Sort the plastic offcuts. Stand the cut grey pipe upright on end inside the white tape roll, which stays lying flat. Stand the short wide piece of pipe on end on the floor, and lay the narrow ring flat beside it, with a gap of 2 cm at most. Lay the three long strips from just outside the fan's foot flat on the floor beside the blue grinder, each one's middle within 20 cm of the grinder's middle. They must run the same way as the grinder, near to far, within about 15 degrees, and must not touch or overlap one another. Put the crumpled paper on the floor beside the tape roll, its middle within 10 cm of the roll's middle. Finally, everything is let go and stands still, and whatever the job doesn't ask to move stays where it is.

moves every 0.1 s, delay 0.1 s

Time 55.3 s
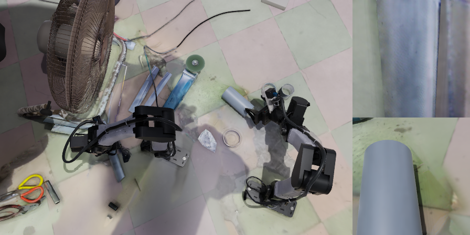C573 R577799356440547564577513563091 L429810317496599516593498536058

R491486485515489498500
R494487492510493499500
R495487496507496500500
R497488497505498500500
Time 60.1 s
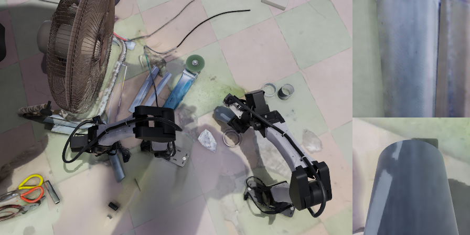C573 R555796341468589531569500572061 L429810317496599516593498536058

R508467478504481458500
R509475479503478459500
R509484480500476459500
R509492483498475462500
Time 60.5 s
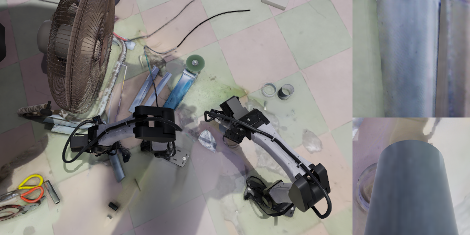C573 R554786328503597522545479587061 L429810317496599516593498536058

R507495487498475465500
R505501494500480474500
R504508499500485481500
R506509503501491488500
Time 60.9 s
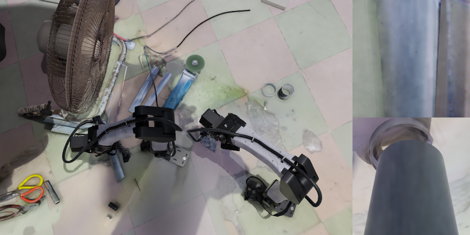C573 R554787320534592521511474596061 L429810317496599516593498536058

R507511502501494492500
R508508500500496494500
R507506498499496495500
R507504498499497495500
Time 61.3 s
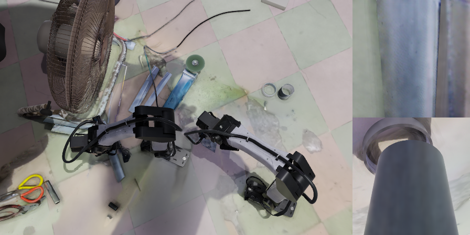C573 R554789321538590523506473596061 L429810317496599516593498536058

R507503498499497495500
R506503498499497496500
R506503497499497496500
R505503498499498497500
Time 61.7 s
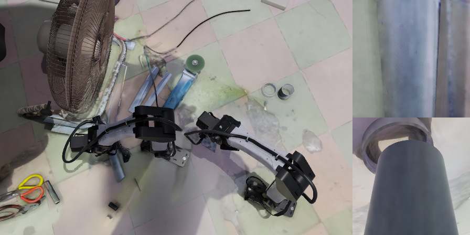C573 R555790321539589523504473596061 L429810317496599516593498536058

R503501499
hold
hold
hold
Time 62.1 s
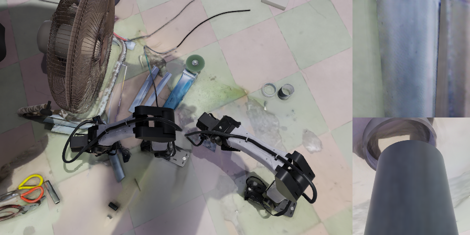C573 R556790321540588523502474596061 L429810317496599516593498536058

hold
R498501501
R495503502
R495504501
R496504501
R497504501
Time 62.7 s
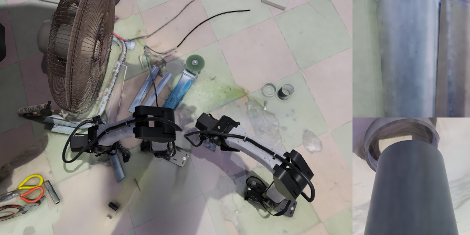C573 R556791321541588523501474597061 L429810317496599516593498536058

R498506500
R499507498
R499508498
R499508499498501500500
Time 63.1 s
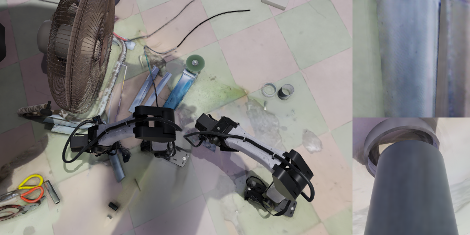C573 R555792321541588523501474597061 L429810317496599516593498536058

R499507500496501500500
R498506502492501500500
R498505505488501501500
R495502508488501503500
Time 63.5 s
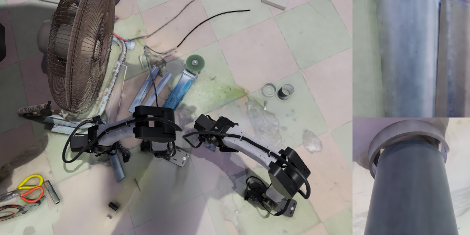C573 R556796320543588520500478598061 L429810317496599516593498536058

R494500509488501505500
R493499508488501505500
R493500509487501505500
R492500508489501505500
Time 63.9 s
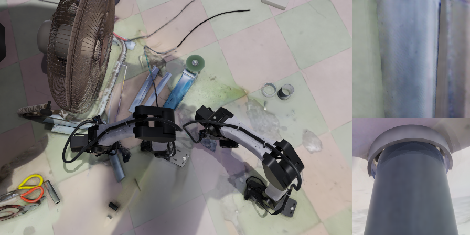C573 R556797323544589508500491600061 L429810317496599516593498536058

R493501506493501505500
R493502504496501505500
R494503503497502504500
R494504504498502504500
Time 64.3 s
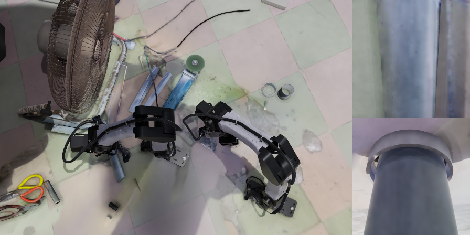C573 R556798324544590503499497600061 L429810317496599516593498536058

R494505504499502504500
R494507503499502504500
R495507502498502504500
R500500500500500500500
hold
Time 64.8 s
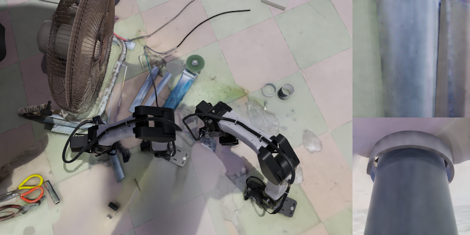C573 R556798324544590502499498600061 L429810317496599516593498536058

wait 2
L499505500
L498509500
L499517499
L503524499500499496500
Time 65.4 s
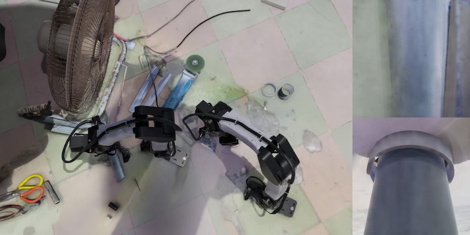C573 R556798324544590503499498600061 L427811317493599516593501536058

L505522500500499495500
L505516500500500496500
L504510500
L504507500
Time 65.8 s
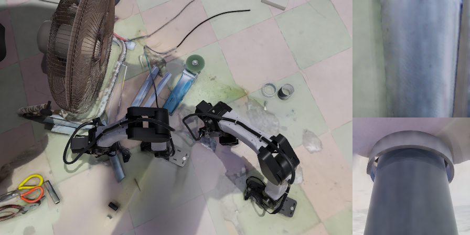C573 R556798324544590503499498600061 L427816317495599516593499536058

L505506500
L504506499
L504505500500499498494
L504505500500500498494
L503504500500500498488
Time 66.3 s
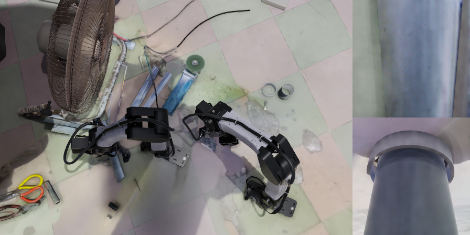C573 R556798324544590503499498600061 L427817317495599516593499536054

L502503500500500499488
L503503500500500498488
L504503500500500498488
L504503500500500498488
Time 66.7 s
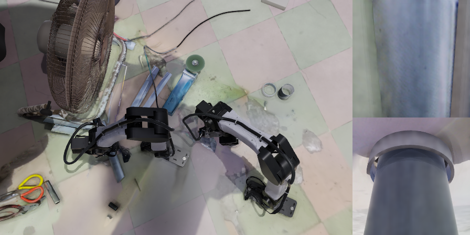C573 R556798324544590503499498600061 L427817317495599516593499536038

L504503500500500498488
L504503500500500498494
L504503500500500498494
L504503500500500498494
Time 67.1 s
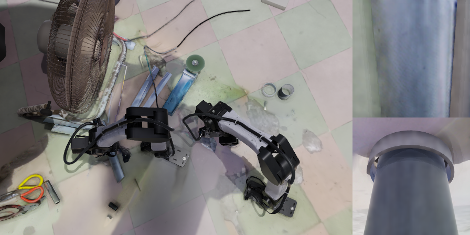C573 R556798324544590503499498600061 L427817317495599516593499536037

L504503500500500498504
R500500500500500500532 L504503500
R500500500500500500532 L504503500
R501500499500500500517 L504503500
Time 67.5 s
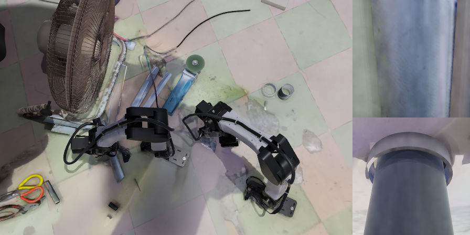C573 R556798324544590503499497600075 L427817317495599516593499536037

L504503500
R500494499499500501500 L504503500
R500487500500500503500 L504503500
R498472502500500508500 L504497500
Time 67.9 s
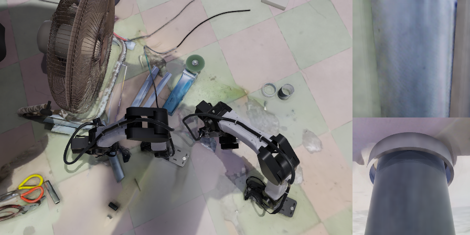C573 R556798324544590502499498600091 L427817317495599516593499536037

R497456503501500512500 L503491500
R495442507504500517500 L503479502500504502500
R495438508505501520500 L500467504499508507500
R506445512507509519500 L496460510497518519500
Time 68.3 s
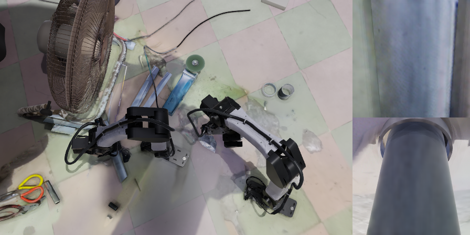C573 R557788324536593500501499600091 L431815317500599516593494536037

R516454516508517518500 L493459516496527527500
R530462519511527517500 L501465521495534529500
R538465521513534517500 L509474522493538529500
R543465520515539516500 L510475524493539530500
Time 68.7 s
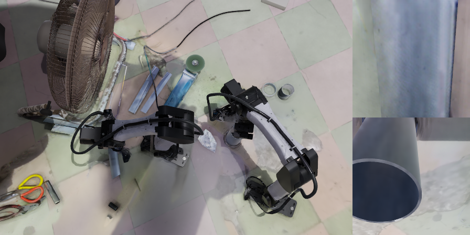C573 R565776329521598500523494597091 L432805322480597516598518512037

R545464518516541515500 L509474526492539532500
R546463515518542515500 L510468532495537532500
R548462513519543514500 L513464537498535532500
R547462508519542513500 L520456543506529526500
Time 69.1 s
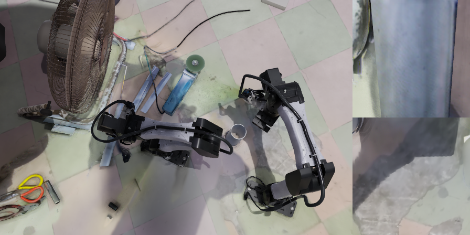C573 R583769334510599506565489575091 L437797331456586525583550473037

R546462505519540512500 L526451546512524520500
R534467502517531509500 L535449547519516506500
R524471501514523507500 L539441546525510496500
R510478501511513505500 L545437545527504484500
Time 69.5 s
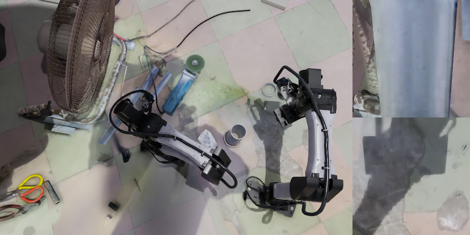C573 R599762334506598517590487541091 L447786346455576547563565457037

R502482503508507503500 L552438544528502474500
R498484503507503502500 L561448542523501464500
R499485503507502501500 L566457539518501457500
R499485502507501501500 L573468534509502453500
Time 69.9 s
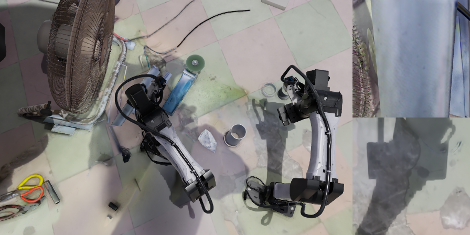C573 R601760334505598519593489534091 L465772360479573565574555462037

R499485502506501500500 L578475528502503452500
R500486502506501500500 L582485521494506455500
R500491501503501500500 L583492514489508459500
R500497500 L581502506485509466500
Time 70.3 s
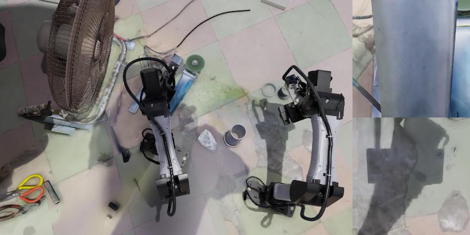C573 R601757335505597524594487533091 L489771368519577561587516452037

L579507502483511471500
L572520495479510481500
L566534490476510489500
L554548490477506502500
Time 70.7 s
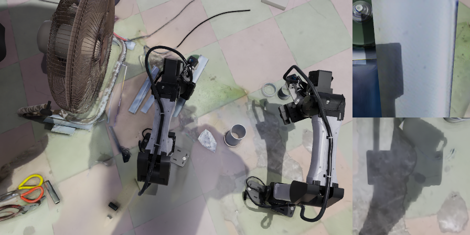C573 R601756335505597525594487532091 L514779369546581537578484440037

L543555493478502511500
L527558502485496523500
L515558513492492532500
L506545520500491529500
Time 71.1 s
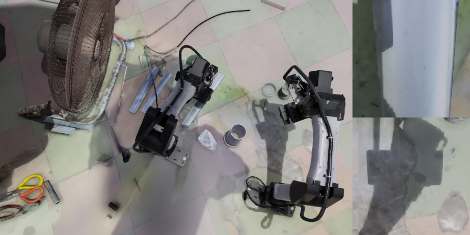C573 R601756335505597525594487532091 L528802365533594507576478440037

L503531527507491522500
L502513525510493512500
L504504520509495506500
L504496515507497502500
